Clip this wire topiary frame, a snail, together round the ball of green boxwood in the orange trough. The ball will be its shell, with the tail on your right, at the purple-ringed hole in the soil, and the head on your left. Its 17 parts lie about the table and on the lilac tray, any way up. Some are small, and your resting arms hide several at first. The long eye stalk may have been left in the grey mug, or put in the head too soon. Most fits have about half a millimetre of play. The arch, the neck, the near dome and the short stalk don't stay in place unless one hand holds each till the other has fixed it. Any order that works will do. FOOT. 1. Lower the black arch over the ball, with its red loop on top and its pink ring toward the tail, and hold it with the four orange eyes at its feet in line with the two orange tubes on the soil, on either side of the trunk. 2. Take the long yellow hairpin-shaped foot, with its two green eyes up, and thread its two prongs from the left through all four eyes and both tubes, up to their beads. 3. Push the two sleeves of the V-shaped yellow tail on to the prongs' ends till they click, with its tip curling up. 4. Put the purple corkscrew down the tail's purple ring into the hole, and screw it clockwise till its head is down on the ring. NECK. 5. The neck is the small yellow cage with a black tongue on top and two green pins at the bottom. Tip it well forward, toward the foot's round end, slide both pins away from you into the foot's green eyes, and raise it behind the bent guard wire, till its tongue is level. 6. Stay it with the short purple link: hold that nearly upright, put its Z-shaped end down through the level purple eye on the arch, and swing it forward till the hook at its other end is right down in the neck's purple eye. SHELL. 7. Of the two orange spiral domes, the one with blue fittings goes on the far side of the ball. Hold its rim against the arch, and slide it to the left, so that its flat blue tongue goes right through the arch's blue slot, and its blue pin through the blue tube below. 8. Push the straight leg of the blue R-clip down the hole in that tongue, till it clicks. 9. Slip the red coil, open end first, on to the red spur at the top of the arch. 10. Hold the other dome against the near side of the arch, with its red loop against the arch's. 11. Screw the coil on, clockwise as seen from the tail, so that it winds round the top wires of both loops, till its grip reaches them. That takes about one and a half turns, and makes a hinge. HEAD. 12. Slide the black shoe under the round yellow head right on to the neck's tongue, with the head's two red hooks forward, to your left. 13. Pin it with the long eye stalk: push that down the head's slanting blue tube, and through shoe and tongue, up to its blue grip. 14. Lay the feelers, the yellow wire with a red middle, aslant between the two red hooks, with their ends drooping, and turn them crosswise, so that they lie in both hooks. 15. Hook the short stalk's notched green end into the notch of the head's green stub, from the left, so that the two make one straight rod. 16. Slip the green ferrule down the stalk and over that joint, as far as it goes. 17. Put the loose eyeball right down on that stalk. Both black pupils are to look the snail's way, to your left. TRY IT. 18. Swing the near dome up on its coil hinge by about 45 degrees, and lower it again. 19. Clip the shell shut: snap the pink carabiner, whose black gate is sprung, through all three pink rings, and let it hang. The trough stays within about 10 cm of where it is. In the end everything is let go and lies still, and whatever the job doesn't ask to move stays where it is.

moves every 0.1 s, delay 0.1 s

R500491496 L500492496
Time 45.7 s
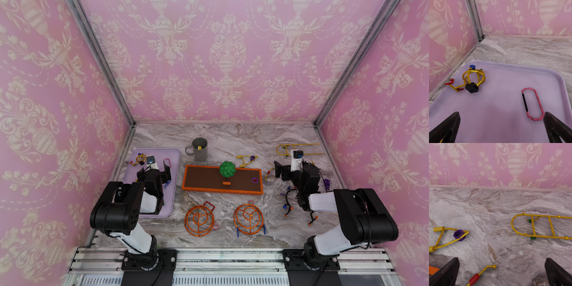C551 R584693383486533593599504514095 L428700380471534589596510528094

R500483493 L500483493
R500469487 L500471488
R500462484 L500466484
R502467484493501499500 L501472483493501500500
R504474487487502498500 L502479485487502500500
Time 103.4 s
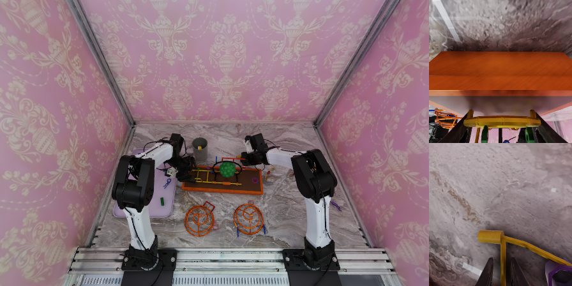C551 R539718401466584542594526522020 L478707371551586498506499600065

hold
hold
hold
hold
R500501499500500500480
R500501499500500500480
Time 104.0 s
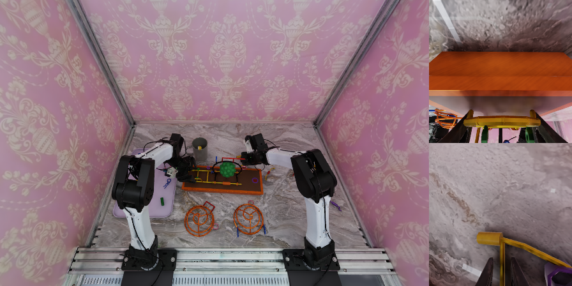C551 R539718401467584543594526522013 L478707371551586498506499600065

R500501499500500499495
hold
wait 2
R500492498
R500483498
R501475498
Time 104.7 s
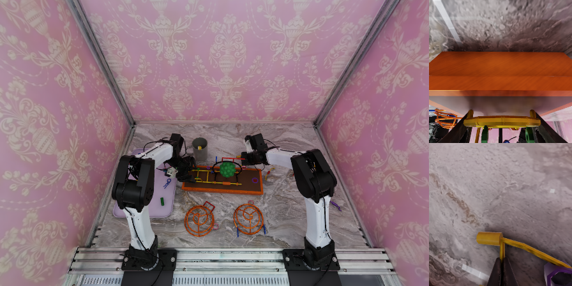C551 R539718401467584544594526522005 L478707371551586498506499600065

R501468498
R501469499
R500470501
R500475502
R500478502
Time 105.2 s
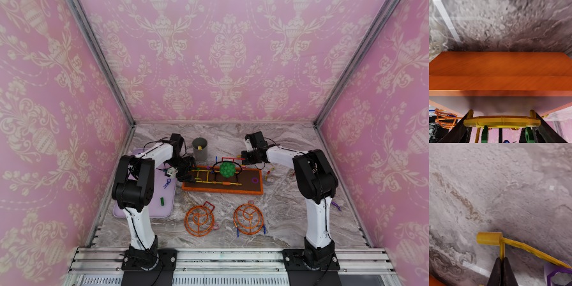C551 R539715400468586541595525521005 L478707371551586498506499600065

R499479502
R499478503503500501496
R499480504503500501496
R499485503
R500495501
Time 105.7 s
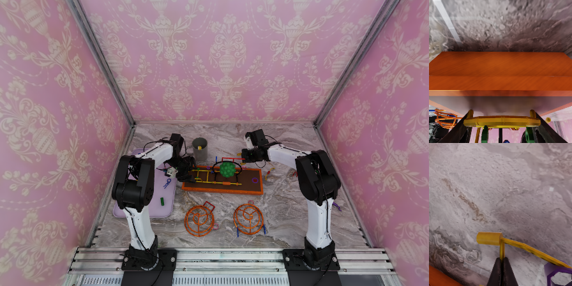C551 R539711401468585542594525521005 L478707371551586498506499600065

R501502498
R501504498
R500504499
R500503500
R500503500
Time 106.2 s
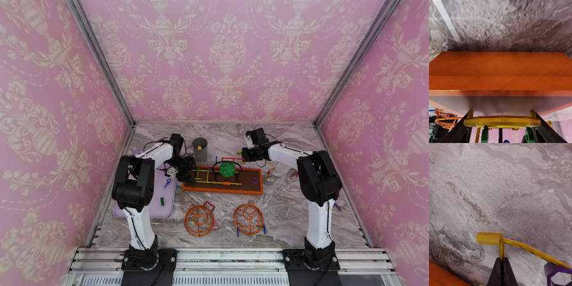C551 R539709401468584543594525521005 L478707371551586498506499600065

R500503500
R500503500
R500503500
R500503500
R500503500
R505493491499505501496
R509483482498511503496
R517470465497520505496
R523457454497526508496
R519462444499523508496
R515477439500519507496
R509501440499512504496
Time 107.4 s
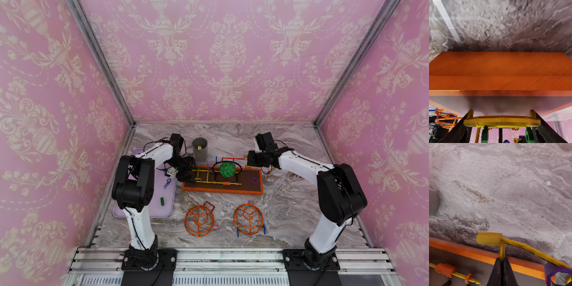C551 R544697385472583548595531501005 L478707371551586498506499600065

R505515446500507503496
R499519469501505502496
R493517487503505502496
R492507503504504503496
R496504506503504502496
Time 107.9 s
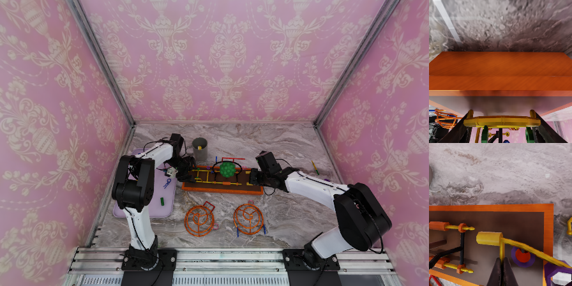C551 R544702367473584547595532496005 L478707371551586498506499600065

R501505504502503501496
R503506502
R503506500
R503506500
R503506500
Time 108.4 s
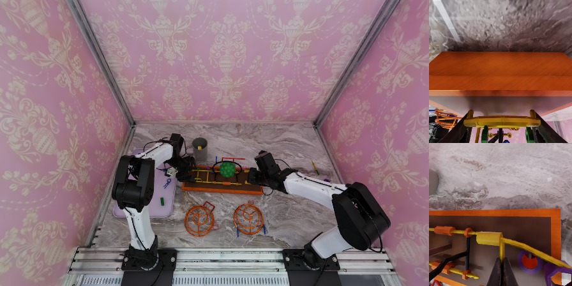C551 R543702368473582550594534496005 L478707371551586498506499600065

R502503500
R502502500
hold
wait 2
R499504500 L500502500
R499507500500501500496 L500503499
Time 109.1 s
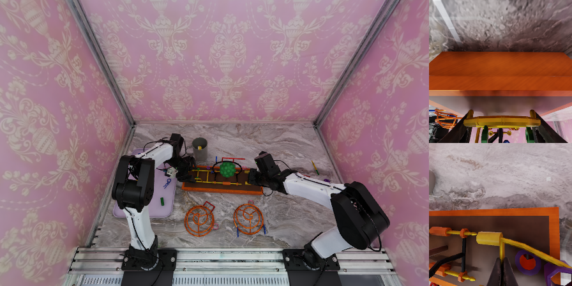C551 R543703368473582550594534495005 L478707371551586498506499600065

R499507500 L500503499
R498507501 L500503499
R495506502 L500503499
R495504502 L500503499
R494503500 L500503499
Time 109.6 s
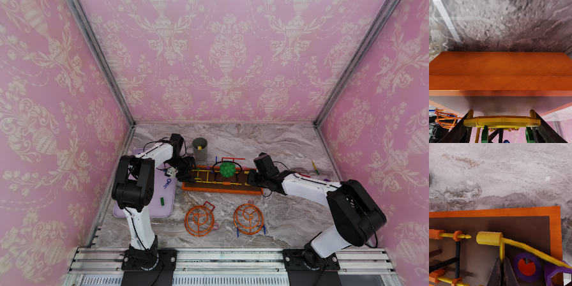C551 R543706368474582551594534493005 L478707371551586498506499600065

R493500500 L500503499
R494501499 L500503499
R496500500 L500502499
R497500500
R497500499
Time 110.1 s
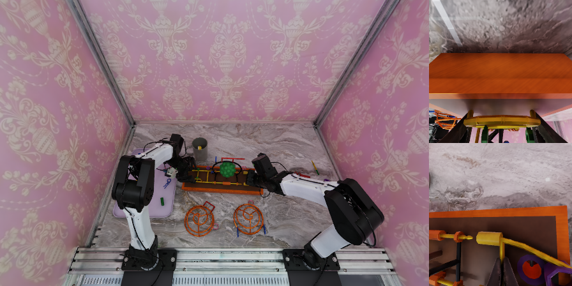C551 R542707368475582551594534493005 L478708371551586498506499600065

R497500499
R497500499
R497500499
R497500500
R497500500
R498500500
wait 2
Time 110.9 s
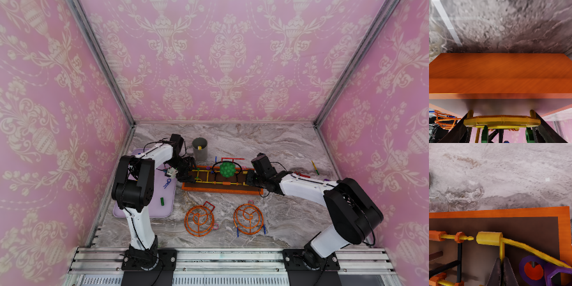C551 R542707368475582552594533493005 L478708371551586498506499600065

hold
R498500498
R497500498
R495500498
R495500499
R498500499
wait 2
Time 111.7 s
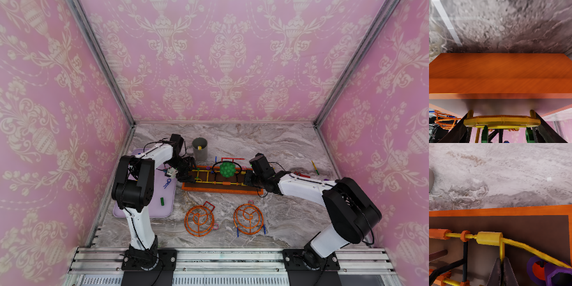C551 R540707368474582551594534494005 L478708371551586498506499600065

hold
R499500499
R498500500
R496500500
R496500501
R494500500
R493500500
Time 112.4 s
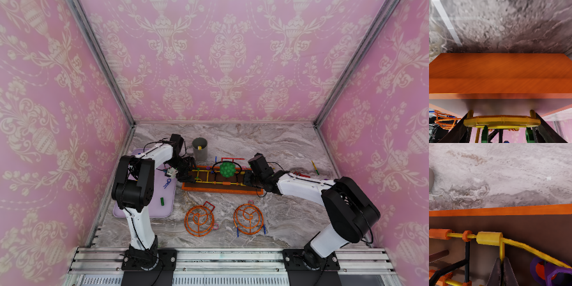C551 R539707368474582551594534493005 L478708371551586498506499600065

R493499501 L502501499
R492499501 L503501499
R490499501 L505501499499501500500
R488499501 L506500499
R489499501 L508500499
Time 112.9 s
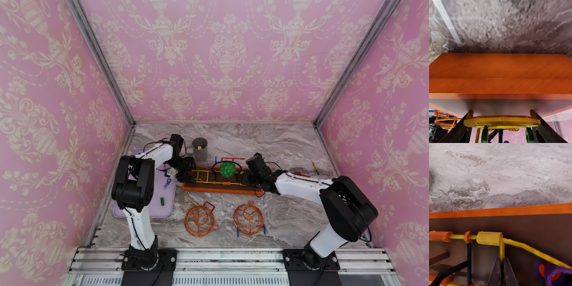C551 R537707368476583551594533492005 L478708371551586498505499600065

R494499500 L509500499500502499500
R497499500 L509500499
R497499500 L508500499
R497499500 L508500499
R497499500 L509500499
R497499500 L508500499
R497499500 L508500499
R498499500 L508500499
R498499500 L508500499
L508500499
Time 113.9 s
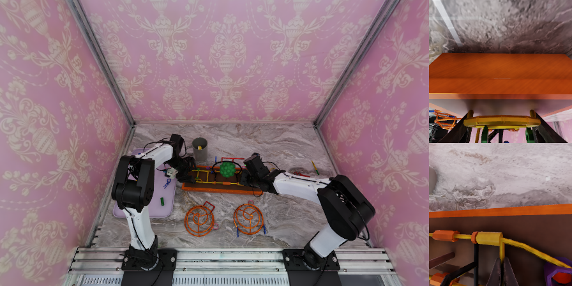C551 R535707368475582551594533493005 L478708371551586498505499600065

L508500499
L508500499
L508500499
L508500499
L508500499
L508500500
L509499501
L509500501
L510500501
L510500501
L509500501
L508500501
L508500501
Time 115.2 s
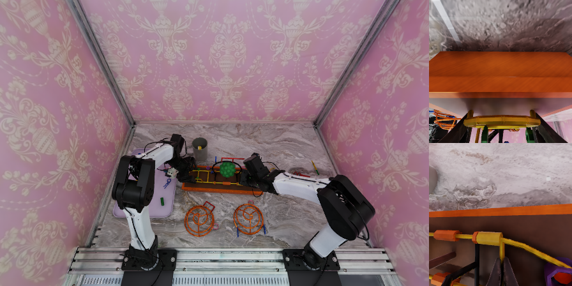C551 R535707368475582551594533493005 L478708371550586498506499600065

L508500501
L508500501
L508500501
L507500500
L507499500
L507499500
L507500500
L507499500
L507499500
L507499500
L507499500
L507499500
R500499501500500501515 L507499500
R500499501500500501515 L507499500
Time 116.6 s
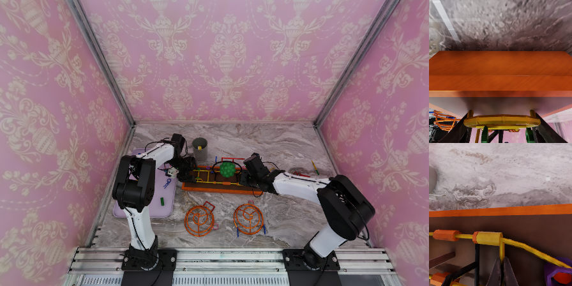C551 R535707368475582551594533493006 L479708371550587498506499600065

R504489494500500500512 L507499500
R512479488 L504500500
R527474488499500494507 L504500500
R540475491497499490507 L503500500
R562484492491495482516 L502499500
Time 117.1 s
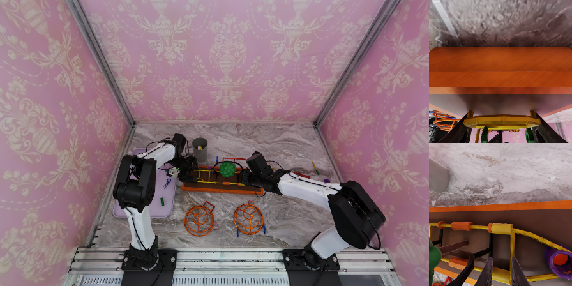C551 R536699366471581551593536496023 L480708371550587498507499600065

R578490491487492476512
R587494490485491477509
R588497487483491479500
R587508495485497483508
R583516503488503487506
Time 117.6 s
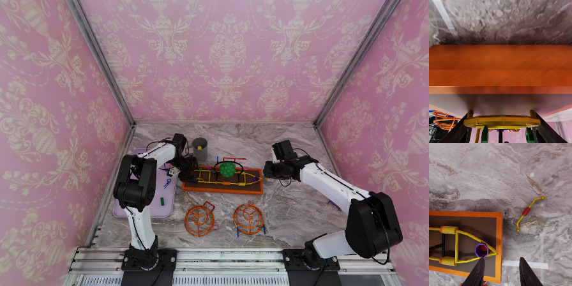C551 R565693368486590542598518494040 L480708371550586497507499600065

R581524504489506489508
R580527504490508491505
R581525500491509492508
R581521498492510493505
R581520493493510494507
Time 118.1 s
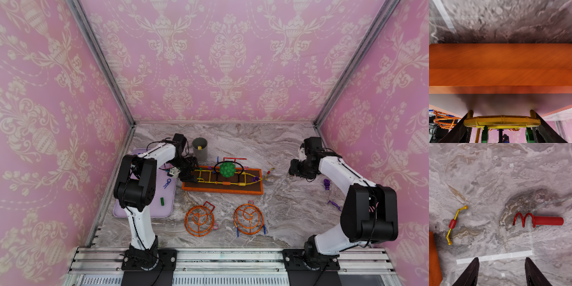C551 R598700371499595533597508478052 L481708371551586497507499600065

R580521489494510495505
R576521482493509496500
R571521478493508497500
R555517480494506497500
R541514481495504498500
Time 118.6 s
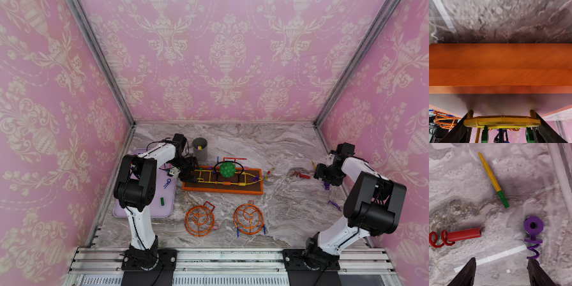C551 R629707366508596527591504460058 L481708371551586497507499600065

R522509487496501498500
R511507492496499499500
R504506494496499500500
R503506494495499500500
R503506493495500500500
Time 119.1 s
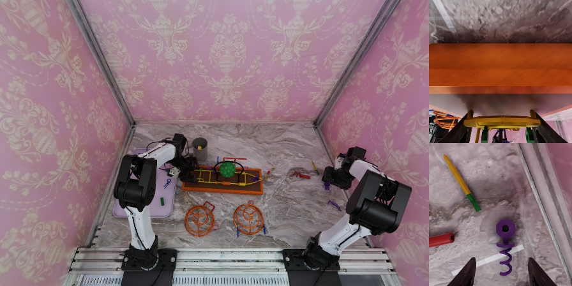C551 R636708364510596527591502458058 L481708371551586497507499600065

R503506493495500500500
R502506492495500500500
R502505492496501500500
R502502494
R502501496
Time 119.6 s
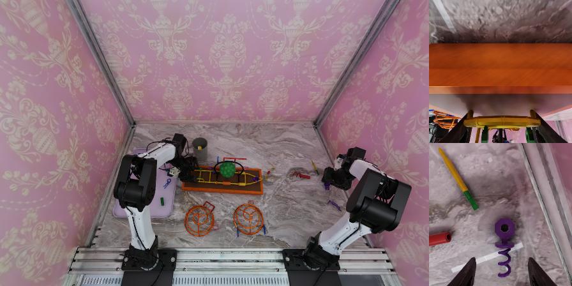C551 R636710363509597524591502458058 L481708371551586497507499600065

R501500498
hold
hold
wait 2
R501507503501500500491 L498500499
R502513505501500500491 L497500500
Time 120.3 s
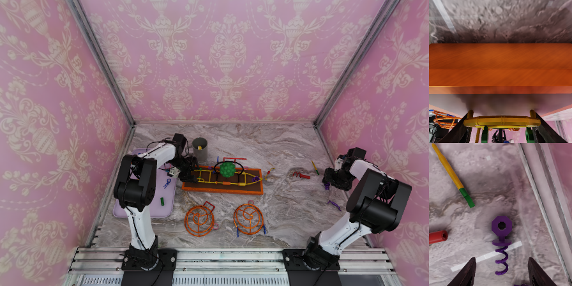C551 R637710362509597523591501458056 L481708371551586497507499600065

R503517507501500500495 L496500500
R502517506 L495501500
R501514505 L496501499
R500512505 L496501499
R499512503 L496501499
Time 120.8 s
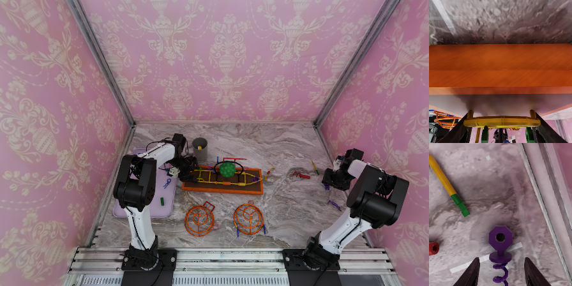C551 R638715364510597523591501458050 L480708372552586497508499600065

R497514502501499500500 L496501499
R496514502 L495501499
R496512501 L495501499
R497509501 L495502499
R497506500 L497502499
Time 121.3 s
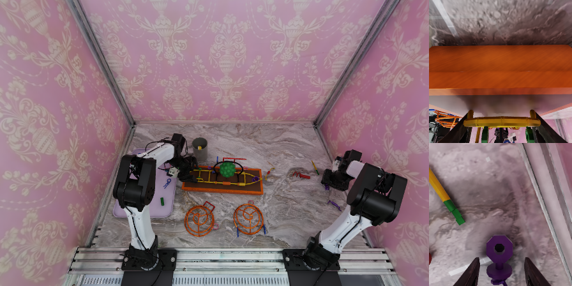C551 R639718365510597524591501458050 L480708372552585497508499600065

R496506499 L498502499
R496506498 L498502499
R496506498 L498502499
R496505498 L498502499
R498503499 L498502499
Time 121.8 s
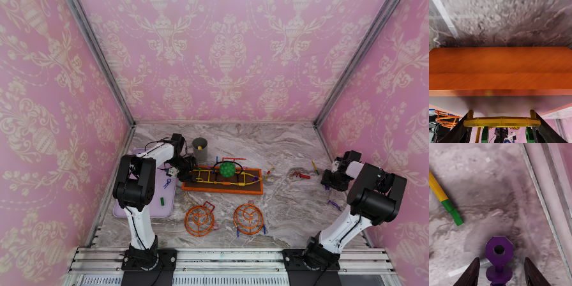C551 R639719365510597524591501458050 L479708372552585497508499600065

L498502499
L498501499
L498501499
L498501499
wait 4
R499500500500500501460
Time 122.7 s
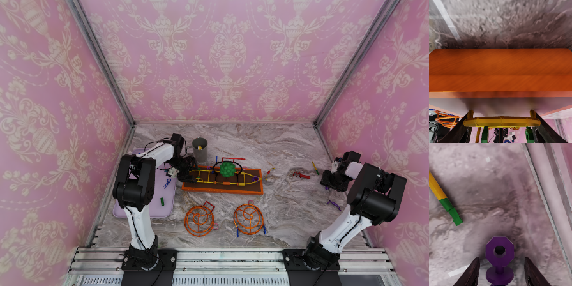C551 R639719365510597524591501458050 L479708371552585497507499600065

R499500500500500501460
R499491499500500501470
R498482499500500501476
R498474499500500501476
R499467500501500500476
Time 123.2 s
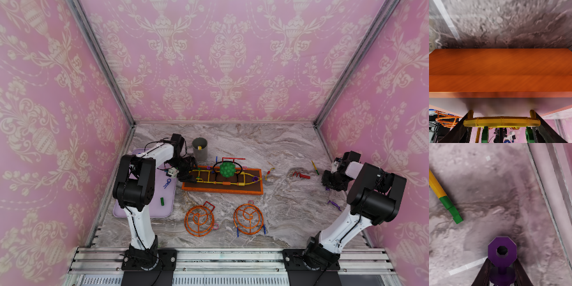C551 R638719364509597522591501458025 L479708371552585497507499600065

R501469503
R502474504503500499490
R501482504
R501486503
R502486504503500499490
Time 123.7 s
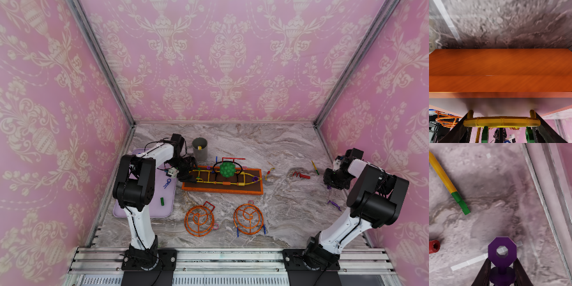C551 R637714363508597521591501458025 L479708371552585497507499600065

R502486505503500498490
R503486506503500498490
R503489505503500499490
R502494502
hold
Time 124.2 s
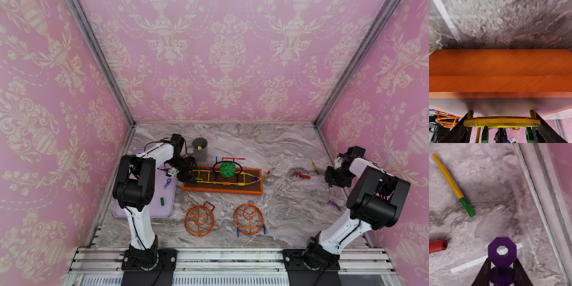C551 R638711365509597524591501458025 L479708371552585497507499600065

R500502498
hold
hold
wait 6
L501500500499500500514
L500500500499500500515
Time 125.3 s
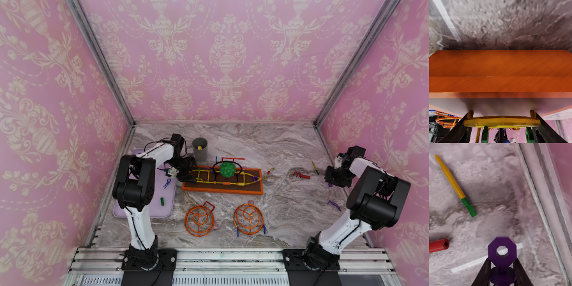C551 R638710365509597524591502458025 L479708371552586497507499600065

L503498504501499498509
L505498509502498497500
L505498509502498497500
L505498509502498497500
L498488509503498497500
L490478509503498497500
L491465512505500498495
L493454516508503498495
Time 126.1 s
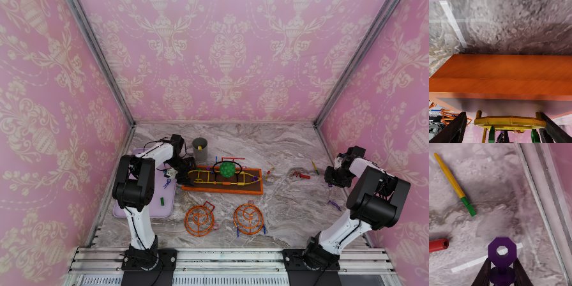C551 R638711365509597524591502459025 L477707369549587494508503600078

R490495510502493502490 L505440520513508499485
R480490519504485504490 L514432521517511500488
R464479533509474506490 L521424519521514501486
R451470544512465509490 L526421515524517502491
R440463546515458511490 L535437518530520503490
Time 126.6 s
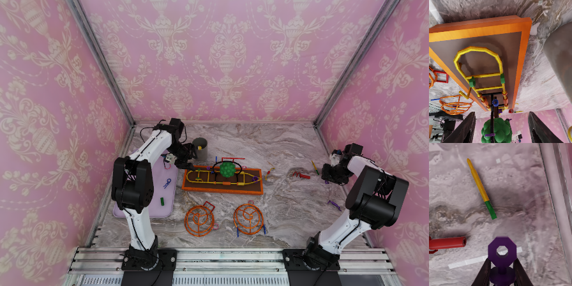C551 R634709369504596528595505469025 L479690377548588501515491599059

R434461542516456512490 L541455524535523504494
R429461534516455512490 L549471528539524504492
R425461528517454513490 L555474536544524502495
R423458522518454513490 L562467539549524500492
R423456518519455514490 L566462538550523498494
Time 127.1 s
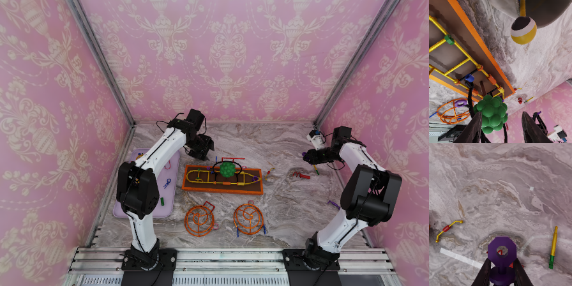C551 R607691388471585544594516531025 L499676381546587518546459579044

R423452511521455514490 L570451532552522496491
R423450506522456515490 L573442528554521494494
R424447499523457516490 L587431516554522489493
R425445494524458517490 L597424501552524486495
R430445488523460517490 L580422498549518485500
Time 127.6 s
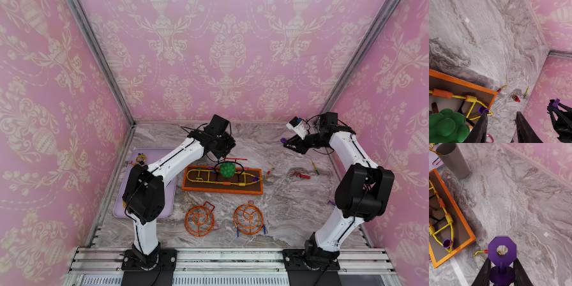C551 R579671393436566540560509579025 L522669387552572546563431535032

R435446483523462517490 L576423488544517484500
R448456483518470516490 L551428495539510485500
R460465483514476514490 L532430502534505486500
R477480488507485511490 L515441508526502488500
R488489494502492507490 L507449508520501490500
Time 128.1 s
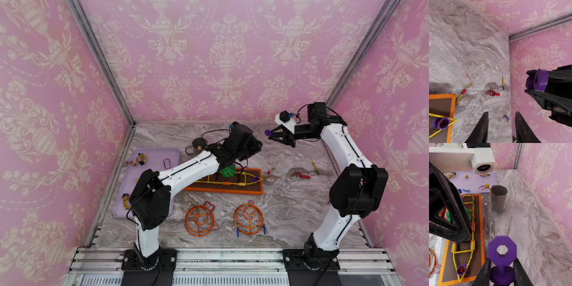C551 R558653389414545526523490597025 L547658380568548556560420496030

R494496497499496505490 L503456507515501491500
R496498499497497504490 L502460505513501492500
R496499499497498504490 L502461504512501492500
R496499499497498504490 L502462504511501492500
R497500499497499503490 L502464503510500492500
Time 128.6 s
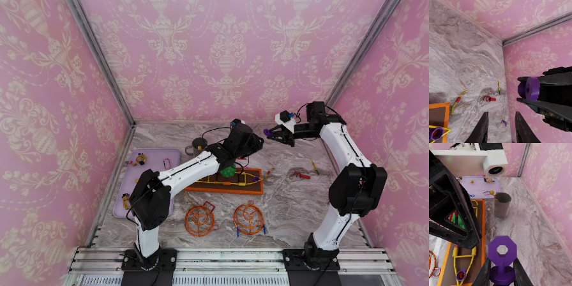C551 R556652388412541523519488597025 L547654382569542559558419490030

R498500499 L502471503508500493500
L502480502506500495500
L502491502503500497500
L501498501
hold
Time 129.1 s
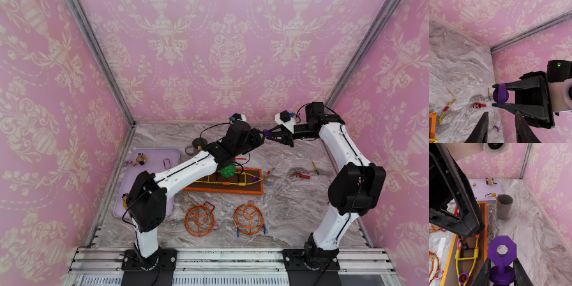C551 R556652388411540521519490598025 L548645382572533562553417483030

L500503500
L500503500
L500503500
L500503500
L500503500
L500503500
L500503500
L501503500
L504505507499500502492
L507507512500500503492
L510508516500499504500
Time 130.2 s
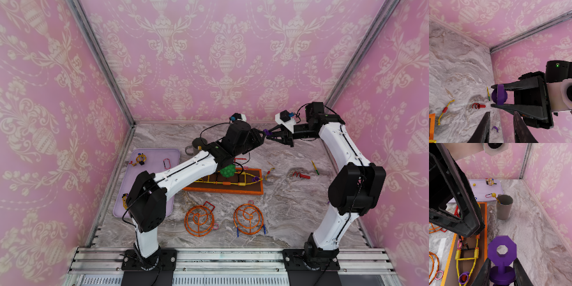C551 R556652388411540521519491598025 L548645383572532562552416483025

L510512517500499505500
L508515515499499505500
L506515513499499505500
L506513512499499504500
L506512512500499504500
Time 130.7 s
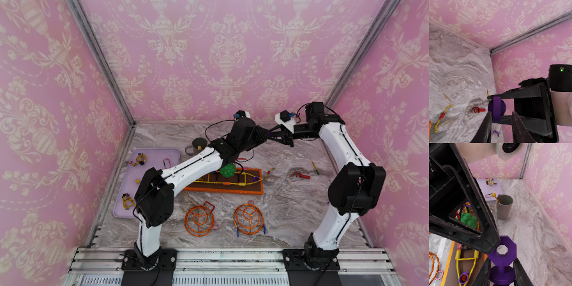C551 R556652388411540521519491598025 L552645386571533562554417482023

L506512512500499504500
L505512511499500504500
L503511509499500504500
L502511508499500503500
L501510506
